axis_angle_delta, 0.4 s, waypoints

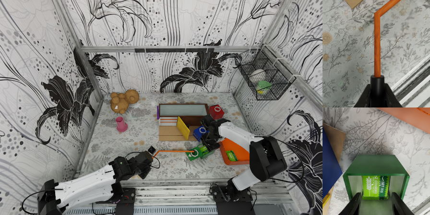R 236 -214 65, -1 1 -100, -92 -39 0, 47. L 125 148 92, 38 -29 -88, -66 -75 -4, 17. Camera -146 69 908, 64 -1 -77, -2 -100 0

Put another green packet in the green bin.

right position: -0.6 -0.6 2.9; rotation: -0.49 0.48 0.73 2.7; gripper: 5.3
left position: 0.0 0.0 0.0; rotation: 0.68 -0.22 -0.70 0.1; gripper: 0.0
